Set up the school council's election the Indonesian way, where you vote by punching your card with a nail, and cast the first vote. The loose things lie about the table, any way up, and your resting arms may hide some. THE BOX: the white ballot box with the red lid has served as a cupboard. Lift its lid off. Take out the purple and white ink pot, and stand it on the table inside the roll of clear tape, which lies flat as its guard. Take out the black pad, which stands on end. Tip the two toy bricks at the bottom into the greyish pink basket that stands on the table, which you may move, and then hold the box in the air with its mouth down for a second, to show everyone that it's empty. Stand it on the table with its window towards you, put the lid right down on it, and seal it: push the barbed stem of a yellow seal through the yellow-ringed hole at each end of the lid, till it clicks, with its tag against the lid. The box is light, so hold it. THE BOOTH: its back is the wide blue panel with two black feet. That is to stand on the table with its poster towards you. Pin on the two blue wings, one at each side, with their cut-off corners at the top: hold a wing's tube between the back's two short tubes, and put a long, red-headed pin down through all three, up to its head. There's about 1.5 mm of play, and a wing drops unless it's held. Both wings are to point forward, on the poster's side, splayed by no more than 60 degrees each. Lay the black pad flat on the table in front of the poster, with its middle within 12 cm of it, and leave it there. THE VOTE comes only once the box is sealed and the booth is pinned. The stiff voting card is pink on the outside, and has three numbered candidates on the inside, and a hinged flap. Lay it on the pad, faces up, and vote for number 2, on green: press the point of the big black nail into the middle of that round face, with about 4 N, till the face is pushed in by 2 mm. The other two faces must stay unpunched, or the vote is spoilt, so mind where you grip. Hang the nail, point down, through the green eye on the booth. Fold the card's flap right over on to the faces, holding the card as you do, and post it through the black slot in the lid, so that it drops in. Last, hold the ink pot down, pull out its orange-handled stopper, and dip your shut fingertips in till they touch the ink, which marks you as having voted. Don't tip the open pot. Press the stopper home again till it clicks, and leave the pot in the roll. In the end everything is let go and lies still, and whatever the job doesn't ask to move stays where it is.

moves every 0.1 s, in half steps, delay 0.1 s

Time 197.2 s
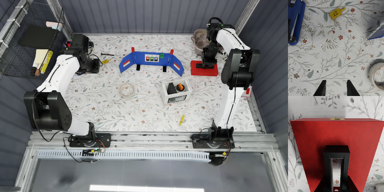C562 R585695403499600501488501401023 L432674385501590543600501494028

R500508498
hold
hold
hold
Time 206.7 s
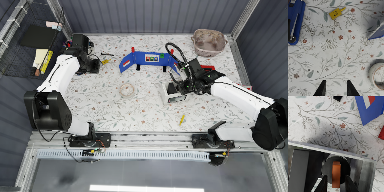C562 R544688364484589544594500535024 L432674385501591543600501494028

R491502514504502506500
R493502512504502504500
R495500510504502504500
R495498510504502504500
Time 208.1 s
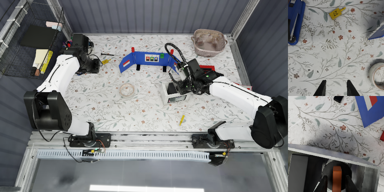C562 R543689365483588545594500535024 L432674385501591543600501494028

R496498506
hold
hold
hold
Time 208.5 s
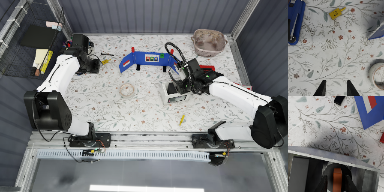C562 R543689366483587545594500535024 L432674385501591543600501494028

R500500502500502502476 L485488485500494500500
R500500500500502502476 L472474469500490500500
R500498498500502502490 L449450435500480500500
R498494496500502502490 L437426403502474500500
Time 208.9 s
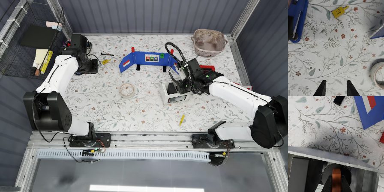C562 R543689366483587546594500535010 L429673383500591542600501498028

R497488490500502500490 L445428399502476500500
R495482486500504500490 L459444408498480500500
R499458484 L481470441494490498500
R499434484 L492488468494496498500
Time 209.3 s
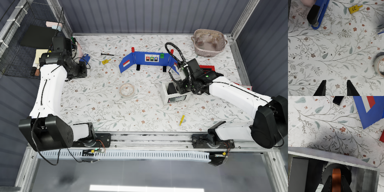C562 R543689365483588545594501533010 L420663370494590544599501511028

R497406490 L501492484
R496386498506502504490 L502490492
R498380500506502504490 L502488496
R502384496 L500488498
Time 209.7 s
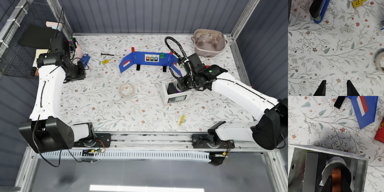C562 R543679365484588544595501532010 L419663367494591541599501512028

R504388492 L500488498
R505392490 L500488498
R505412488 L500488498
R503430488 L500488498
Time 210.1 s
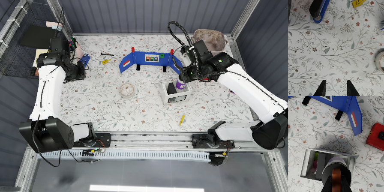C562 R542662365482587547595502532010 L419663367494591541599501512028

R503456486 L500488498
R503468490 L500488500
R490470495502494498490 L500490500
R476466499504488500490 L500496500
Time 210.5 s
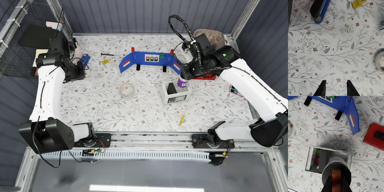C562 R543657364484588544595501532010 L419662367494591542599501512028

R422454510506460502490
R377446516506436502490
R343448518506418504490
R333456515504408506490
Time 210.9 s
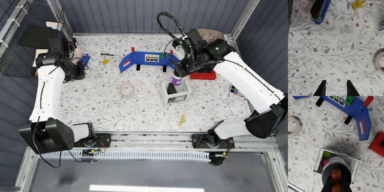C562 R532654366478589540588500548010 L419662367494591542599501512028

R342478508504408506490
R346492504504410506490
R352518500504412506490
R352532500504414508490
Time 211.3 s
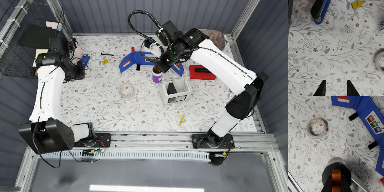C562 R508655369464590526561501579010 L419662367494591542599501512028

R356550501507416510490
R356558505507418512490
R360558505507420516490
R362554505507422516490
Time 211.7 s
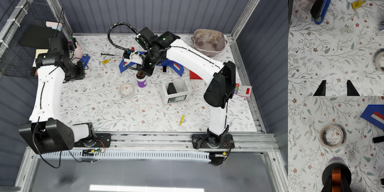C562 R488669371460591509527502596010 L419662367494591542599501512028

R388532500507436518490
R412512493505448516490
R449488483503464514490
R469474482501476512490
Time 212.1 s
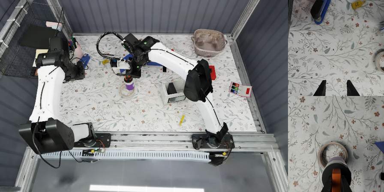C562 R473681374456590499501501600010 L419662367494591542599501512028

R483472479499484510490
R485474479498488508490
R485474481498490508490
R485476481496490508490
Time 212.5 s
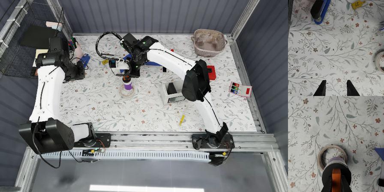C562 R472680374455589498496500600010 L419662367494591542599501512028

R485474481496490508490
R485474481496490508490
R485476483498490508490
R485478483496492508490
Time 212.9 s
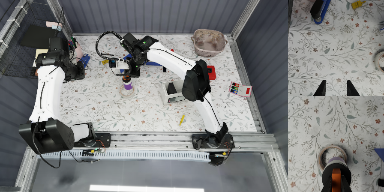C562 R472680374455589498495500600010 L419662367494591542599501512028

R485480483496492508490
R485480483496492508490
R485480483496492508490
R487480483496492508490
R487480483496492506490
R487480485498492506490
R489482487498494506490
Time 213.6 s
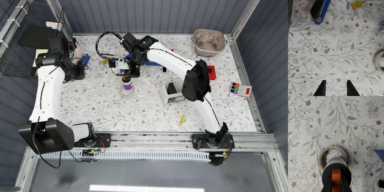C562 R472679373454589497494500600010 L419662367494591542599501512028

R489484487498494506490
R489486487498494504490
R489486487498494504490
R489486487498494504490
R489486487498494504490
R489486487498494504490
R491488488498494504490
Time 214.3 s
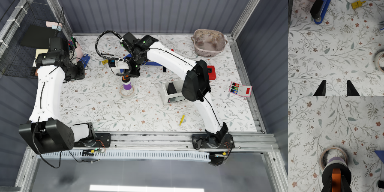C562 R471678373453588497494500600010 L419662367494591542599501512028

R496496492
hold
hold
hold
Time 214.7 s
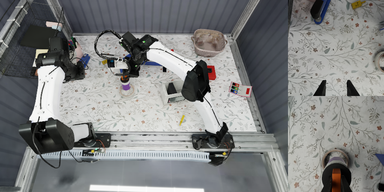C562 R470677371452588495491501600010 L419662367494591542599501512028

hold
R502508500
R502516500
R502534498
R504548498500502502490
R504538500
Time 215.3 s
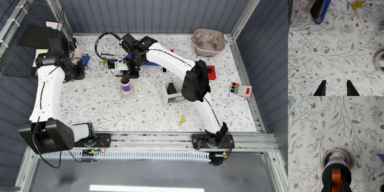C562 R471681371453588493491503600010 L419662367494591542599501512028

R498516504506502508490
R492490508509502512490
R492488508509502512490
R498486506509502510490
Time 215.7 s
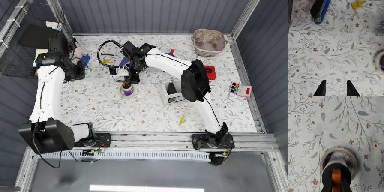C562 R471690370454589492491504599010 L419662367494591542599501512028

R502488504506502508490
R504494502506502506490
R506500502504502504490
R508502502
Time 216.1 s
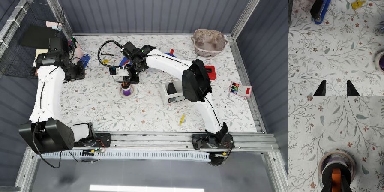C562 R470690370451587493490502600010 L419662367494591542599501512028

R508504502
R510508501
R512508501
R512508499
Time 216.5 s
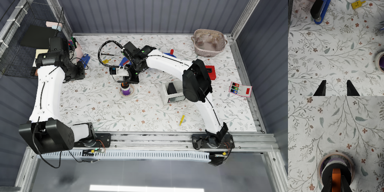C562 R469690371450586494490501600010 L419662367494591542599501512028

R514508499
R514508499
R514508499
R514508499
R514508499
R514508499
R514508499
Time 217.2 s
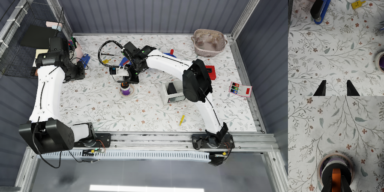C562 R469690371449586494490501600010 L419662367494591542599501512028

R514508499
R512508499
R512508499500502494490
R512508499500502494490
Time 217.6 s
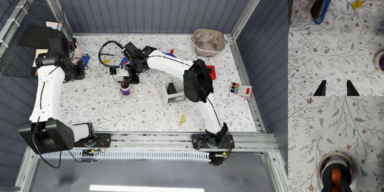C562 R469690370449586495490500600010 L419662367494591542599501512028

R512508499500502494490
R512508499500502494490
R512508499500502494490
R512508499500502494490
R510508497500502494490
R510508497500502494490
R510508497
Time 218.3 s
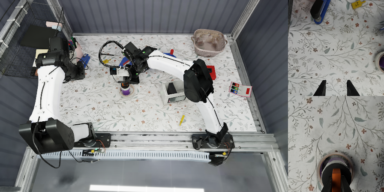C562 R470690370449586495490500600010 L419662367494591542599501512028

R510508499
R508508500
R508508500
R508508500
R508508500
R508508500498502494518
R506508500498502496518
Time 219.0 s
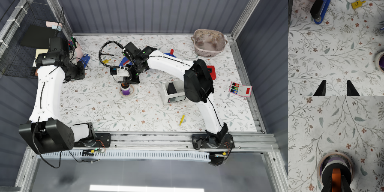C562 R470690371449586495490500600011 L419662367494591542599501512028

R508494500498502498515
R506480502
R516450505
R526424507
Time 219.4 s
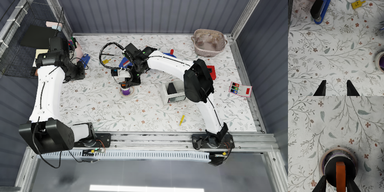C562 R472691369453588494491502600027 L419662367494591542599501512028

R526412509502500506500
R517406511507498510500
R522404507502512506500
R540410500494526500500
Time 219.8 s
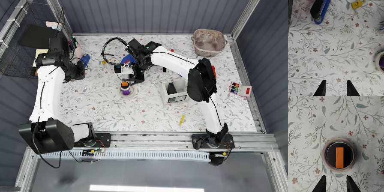C562 R478686370456589493493504600027 L419662367494591542599501512028

R582400492483560487500
R614388488477588477500
R637400479474608469500
R649420472472616465500
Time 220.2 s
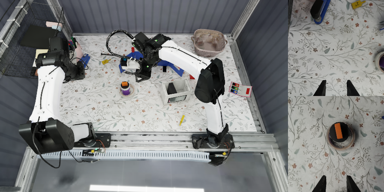C562 R490675368464593497520512597027 L419662367494591542599501512028

R653468472472620463512
R657510472472624459512
R651544472478622461507
R641552473486618463500
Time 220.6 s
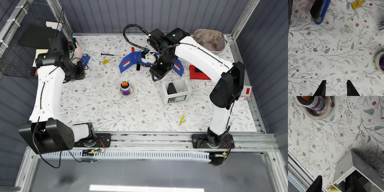C562 R514671364483598499572513568039 L419662367494591542599501512028

R605536481497594472500
R572518494505574482500
R532500508512546493500
R511494513512528499500
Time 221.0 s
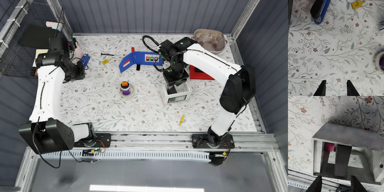C562 R532679359501600495595501530039 L419662367494591542599501512028

R497488518512516503500
R495486518510510505500
R495486514508506506500
R495486514508504506500
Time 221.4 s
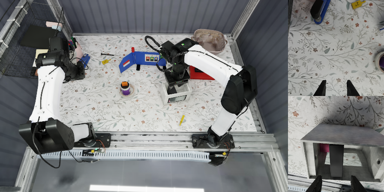C562 R533680359502600496597499523039 L419662367494591542599501512028

R495486514508504506500
R495486514508504506500
R495486514508504506500
R495486514508504506500
R495488512508504506500
R495490510506502504500
R494492506
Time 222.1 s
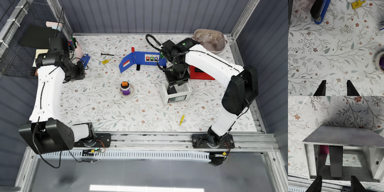C562 R533679360500600498598500521039 L419662367494591542599501512028

R496496506
R496496504
R496496504
R496496504
R496496504
R496496504
R496496504
R496496504
R496496504
R496496504
R496496502
